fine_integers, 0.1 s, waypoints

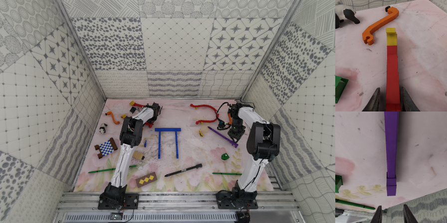R 321 -383 69, -23 -24 -94, 71 -70 0, 30. L 507 292 18, 25 79 -56, 95 -32 -3, 31. Camera -118 57 881, 64 -1 -77, 0 -100 0
32110,-38300,6903,27443,11454,-4611,3031,50691,29154,1761,-19301,-13692,-9956,3104

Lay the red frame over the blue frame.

32081,-38247,6937,27582,11329,-4579,3140,51293,29907,2276,-19324,-13869,-10250,3098
